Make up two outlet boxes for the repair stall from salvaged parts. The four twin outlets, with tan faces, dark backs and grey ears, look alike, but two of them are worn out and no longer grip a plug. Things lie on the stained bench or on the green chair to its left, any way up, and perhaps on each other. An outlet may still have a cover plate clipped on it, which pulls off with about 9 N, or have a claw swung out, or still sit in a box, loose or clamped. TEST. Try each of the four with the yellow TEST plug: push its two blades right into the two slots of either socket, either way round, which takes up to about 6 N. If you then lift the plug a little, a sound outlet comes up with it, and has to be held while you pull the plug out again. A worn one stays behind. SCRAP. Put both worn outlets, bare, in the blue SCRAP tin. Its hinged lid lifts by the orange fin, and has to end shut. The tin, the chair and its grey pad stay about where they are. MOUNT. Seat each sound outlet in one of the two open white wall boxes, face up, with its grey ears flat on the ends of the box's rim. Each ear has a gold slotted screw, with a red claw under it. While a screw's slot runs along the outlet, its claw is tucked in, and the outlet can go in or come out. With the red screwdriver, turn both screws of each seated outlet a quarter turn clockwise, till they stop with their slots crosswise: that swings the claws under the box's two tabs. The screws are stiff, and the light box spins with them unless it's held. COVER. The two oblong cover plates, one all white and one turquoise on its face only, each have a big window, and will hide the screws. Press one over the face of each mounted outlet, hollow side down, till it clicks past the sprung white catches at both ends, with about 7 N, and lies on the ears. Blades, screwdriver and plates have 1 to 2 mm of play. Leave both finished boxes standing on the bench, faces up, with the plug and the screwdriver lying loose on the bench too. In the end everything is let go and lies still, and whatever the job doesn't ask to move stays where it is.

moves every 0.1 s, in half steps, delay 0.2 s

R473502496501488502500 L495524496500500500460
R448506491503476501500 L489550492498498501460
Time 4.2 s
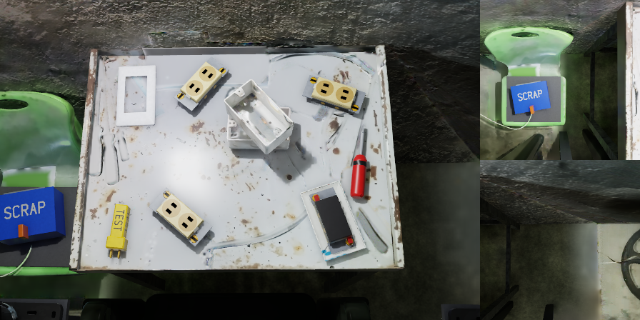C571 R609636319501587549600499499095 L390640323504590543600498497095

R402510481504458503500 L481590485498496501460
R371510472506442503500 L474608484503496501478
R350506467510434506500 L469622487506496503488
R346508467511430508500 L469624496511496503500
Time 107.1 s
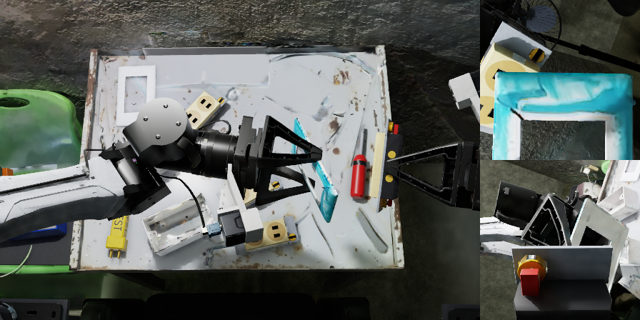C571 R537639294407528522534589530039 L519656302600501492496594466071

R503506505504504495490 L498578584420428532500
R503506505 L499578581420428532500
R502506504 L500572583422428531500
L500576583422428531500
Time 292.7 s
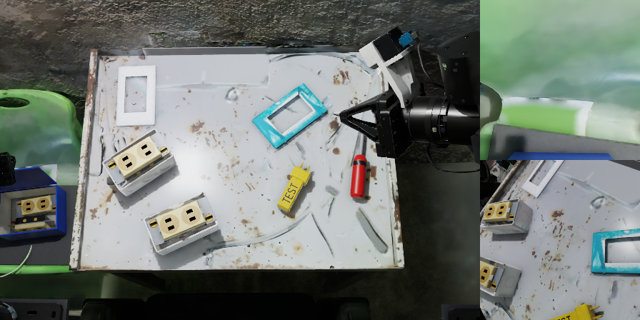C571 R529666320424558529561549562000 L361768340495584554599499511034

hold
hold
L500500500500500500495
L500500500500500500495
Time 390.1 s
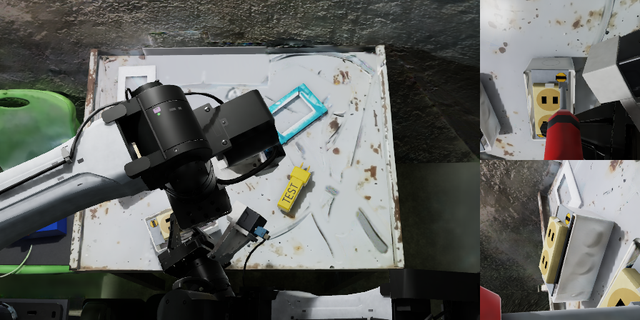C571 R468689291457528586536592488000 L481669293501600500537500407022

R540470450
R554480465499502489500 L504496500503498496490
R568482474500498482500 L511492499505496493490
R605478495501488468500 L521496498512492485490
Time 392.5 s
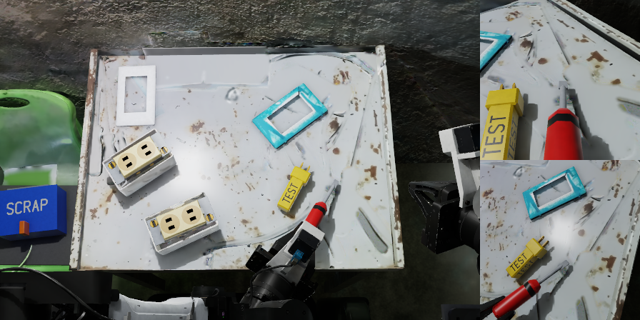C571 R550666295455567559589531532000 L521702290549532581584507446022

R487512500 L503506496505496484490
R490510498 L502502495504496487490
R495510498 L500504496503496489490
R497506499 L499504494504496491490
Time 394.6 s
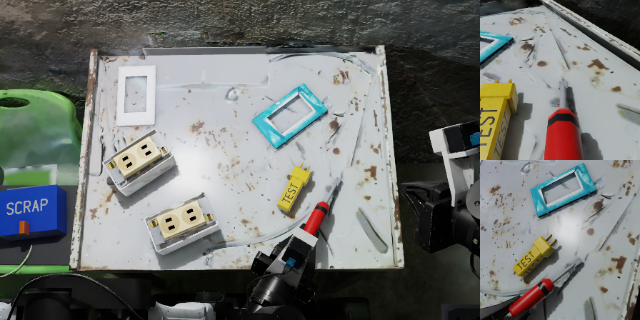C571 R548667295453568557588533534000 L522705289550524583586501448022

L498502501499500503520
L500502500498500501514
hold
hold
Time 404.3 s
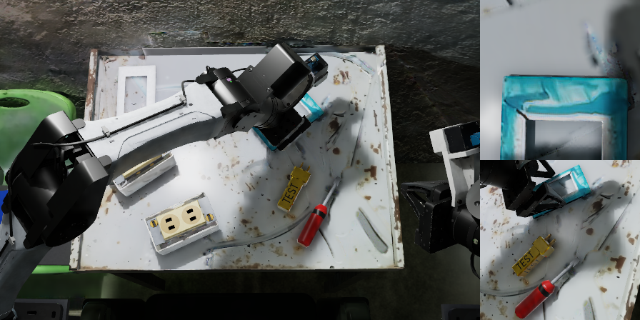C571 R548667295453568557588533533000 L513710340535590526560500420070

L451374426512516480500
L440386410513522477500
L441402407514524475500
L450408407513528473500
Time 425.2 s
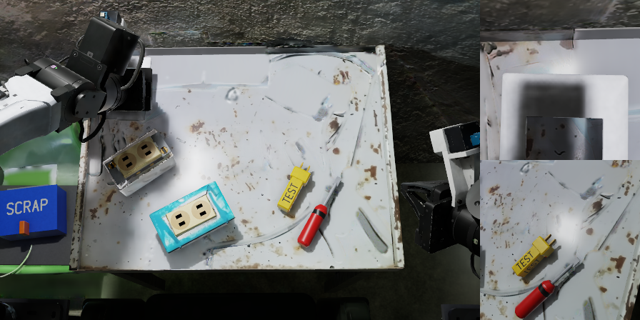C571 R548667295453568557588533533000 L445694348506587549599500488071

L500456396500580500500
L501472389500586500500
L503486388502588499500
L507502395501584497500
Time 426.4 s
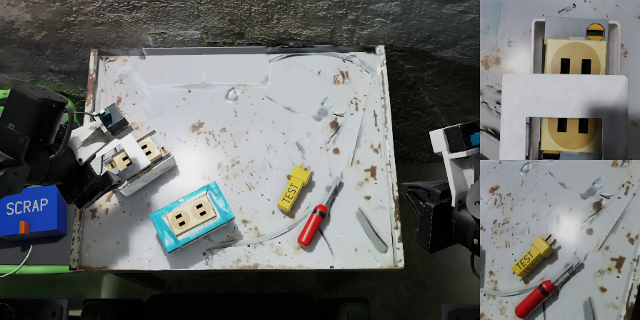C571 R548667295453568557588533533000 L442694314538589526556500417071

L508482494503504494500
L506484495502502495500
L504492495
L503498496
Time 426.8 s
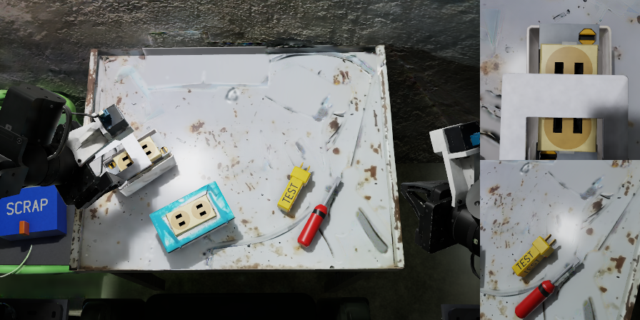C571 R548667295453568557588533533000 L442692313541587527555501416071

hold
hold
hold
hold
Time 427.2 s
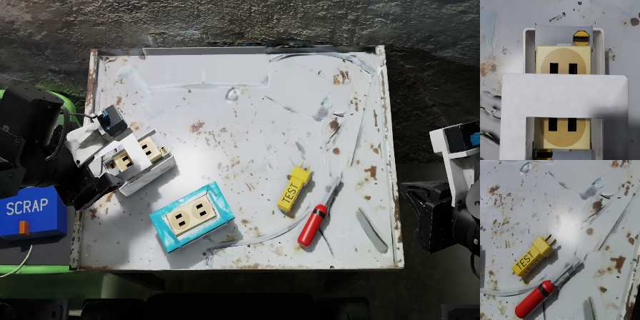C571 R548667295453568557588533533000 L442692313541587526554500416071

hold
L514500511
L531502520
L543502532
L552498543
L544496547508496498500
L535500542508496498500
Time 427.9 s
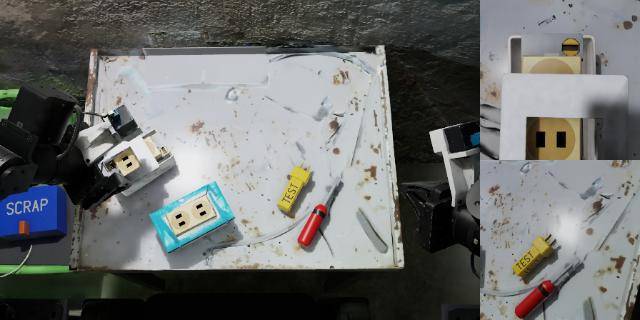C571 R548667295453568557588533533000 L447694314541588523553497415071

L522506534508496498500
L514508527507496501500
L509508522507496501500
L507510519507496501500
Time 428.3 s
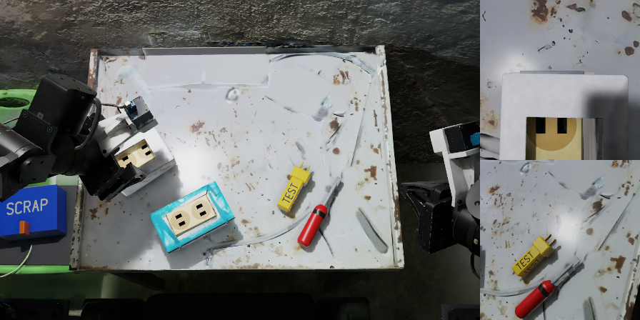C571 R548667295453568557588533533000 L451695317542588523554497416071

L504508516505498502500
L502508512
L500510509
L500510509
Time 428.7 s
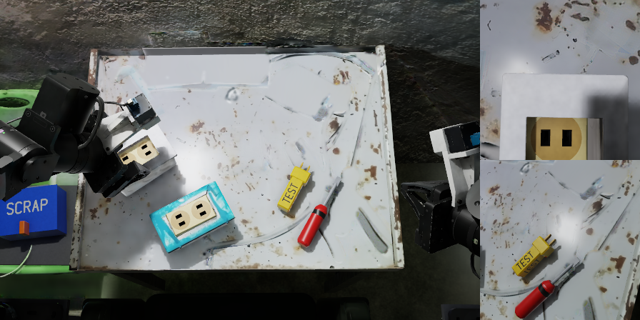C571 R548667295453568557588533533000 L452695318542587525554498416071

L500510509
L499508507
L500504504
hold
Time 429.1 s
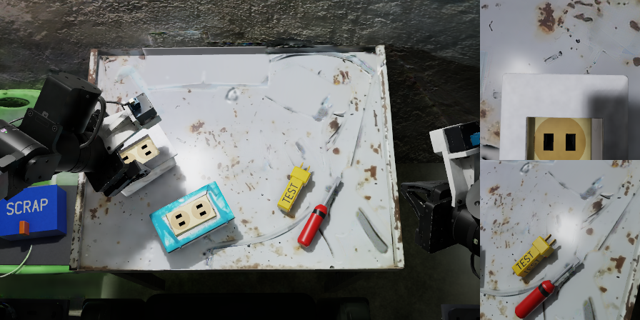C571 R548667295453568557588533533000 L452696319541587526554499416071

hold
hold
hold
hold
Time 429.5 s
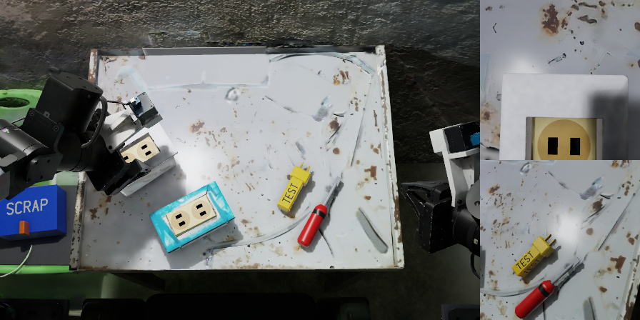C571 R548667295453568557588533533000 L452696319541587527554500416071

L499506498
L500510500
L500516500
L500516500
L500518500
L501520502
L500524500
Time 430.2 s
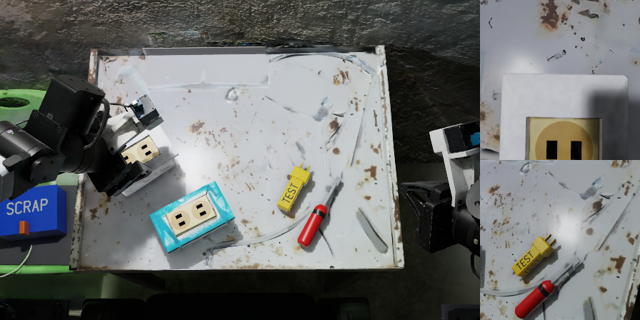C571 R548667295453568557588533533000 L452699319541588526554500416071

L499532498
L499526498
L498520496
L495520494
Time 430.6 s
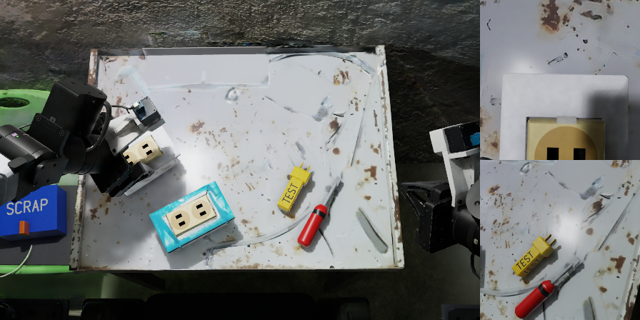C571 R548667295453568557588533533000 L453700320542586528554501416071

L493520490495498503500
L493520490495498503500
L492520488496500505500
L490520489494500505500
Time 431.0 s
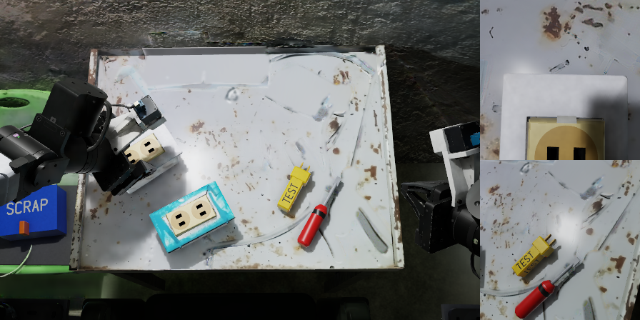C571 R548667295453568557588533533000 L453700321543585529554501416071

L489520488494500505500
L491520487494500505500
L489520488494500505500
L488520486492500506500
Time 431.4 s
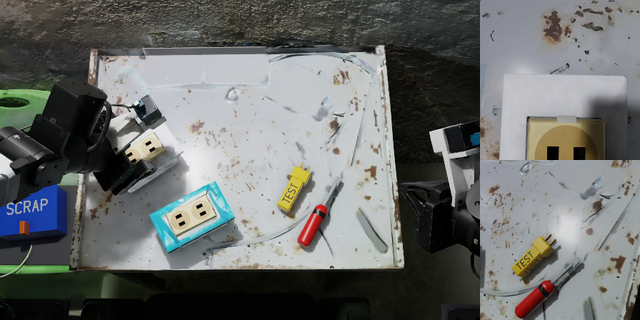C571 R548667295453568557588533533000 L454700321544585529554501416071

L488520486492500506500
L488520486492500506500
L495512494496500502500
L500504500500500500500
L500504500500500500519
L500504500498500501519
L500500500500500500512
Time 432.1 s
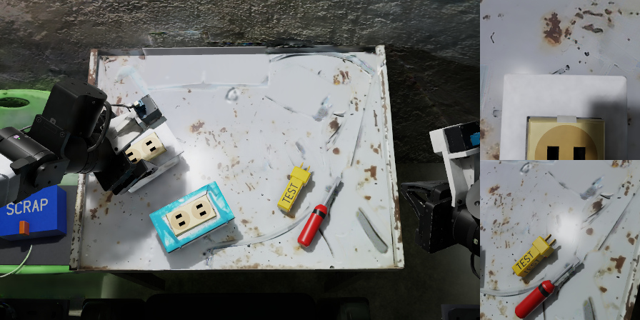C571 R548667295453568557588533533000 L453701321544585529555501416077

L503488505
L503486505
L503486505
L503486505
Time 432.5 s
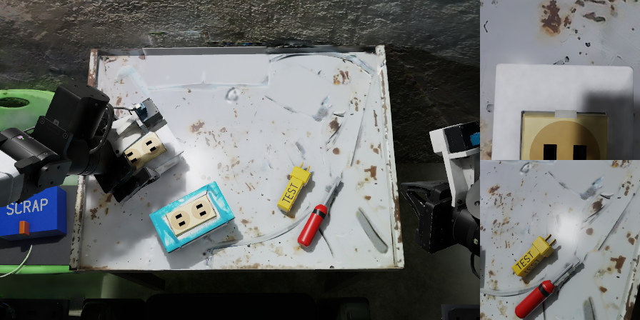C571 R548667295453568557588533533000 L453702321543586528555500416089

L503486505
L505486504
L505486504
L505488504
L503492505
L502494504
L504496503
L504496503
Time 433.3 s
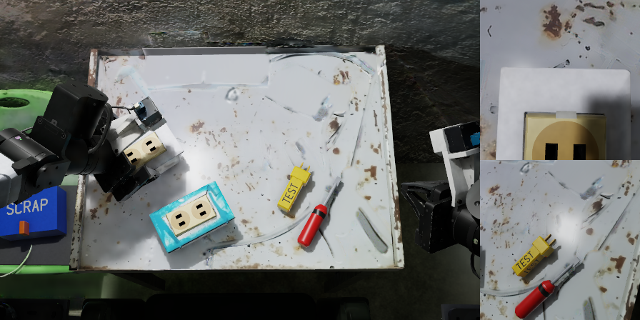C571 R548667295453568557588533533000 L453701321543585529555501416089

L502496504
L502496504
L504496503
L504496503
L503496501
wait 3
R500500500500500500540 L500484500
R500500500500500500540 L500468500
R500500500500500500540 L497454499
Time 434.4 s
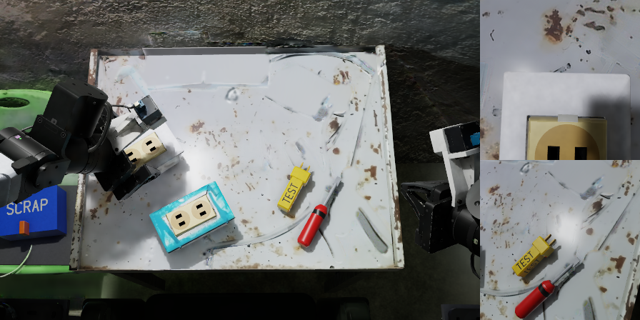C571 R548667295453568557588533533015 L453701321543585530555501416089

R500500500500500500521 L495450496
R500500500500500500513 L487452484
L483452475495500503500
L468470447500502491500
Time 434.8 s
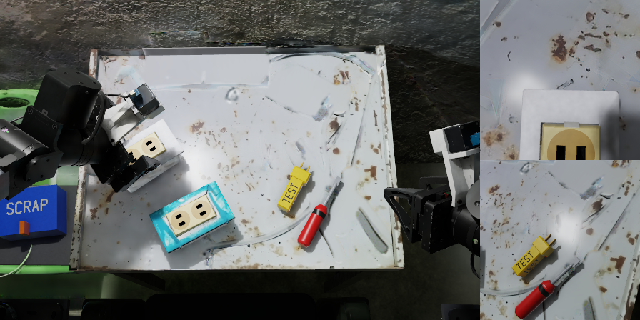C571 R548667295453568557588533533060 L455691323545583533555503416089

L456488424507504478500
L442510397512506467500
L441518391517506460500
L453512400523508457500
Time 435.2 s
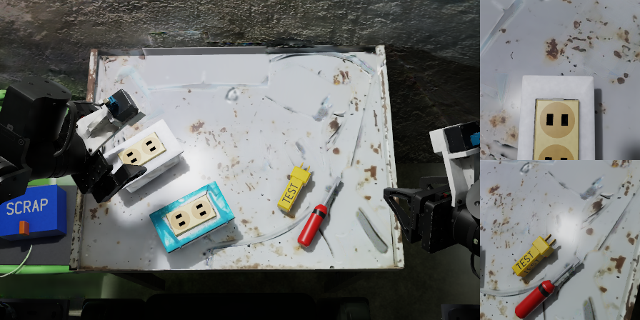C571 R548667295453568557588533533060 L448685313553576537555502416089

L464504408524510456500
L477502429517510464500
L485510440509510473500
L494522458495510487500
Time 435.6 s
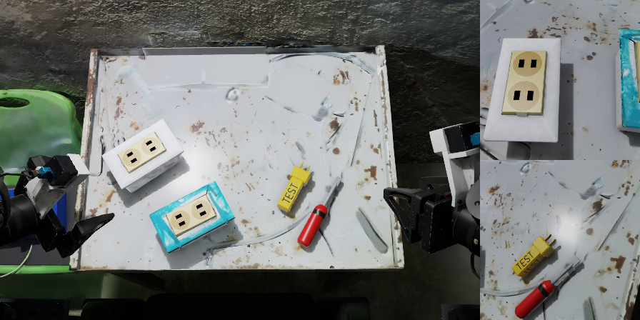C571 R548667295453568557588533533060 L439683298569553549555505416089

L498532470488508495500
L502532481487508500500
L500530487489504501500
L499530489490502503500
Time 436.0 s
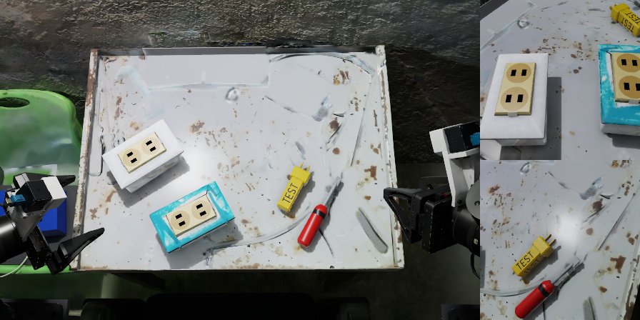C571 R548667295453568557588533533060 L439682294574547547552504415089

L498530492490502503500
L497524495492502502500
L498514496
L499508498
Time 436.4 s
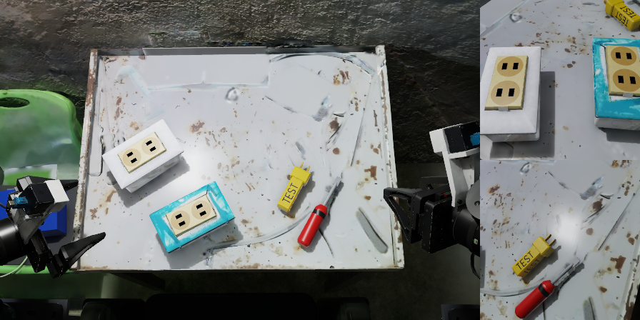C571 R548667295453568557588533533060 L439684293575549545551501414089

hold
hold
hold
hold
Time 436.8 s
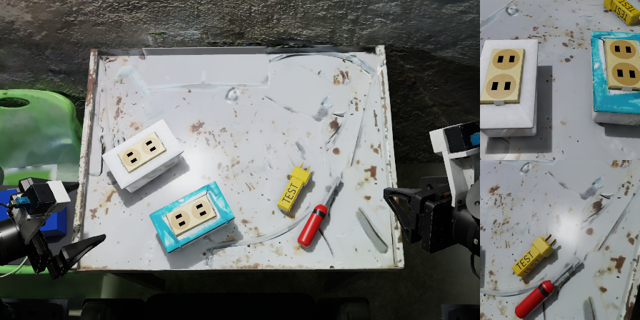C571 R548667295453568557588533533060 L439685293575550544551500414089

hold
hold
hold
hold
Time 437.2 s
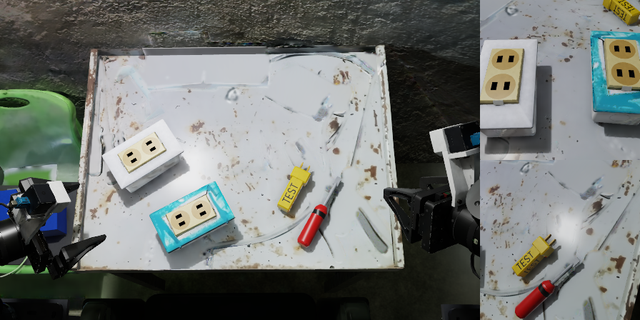C571 R548667295453568557588533533060 L439685293575550544550500414089

hold
hold
hold
hold
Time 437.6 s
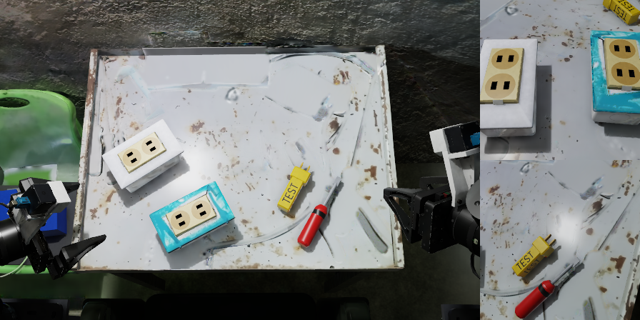C571 R548667295453568557588533533060 L439685293575550544550500414089

hold
hold
hold
hold
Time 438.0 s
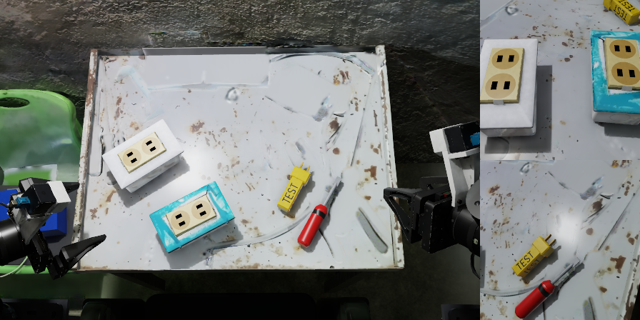C571 R548667295453568557588533533060 L439685293575550544551500414089

done
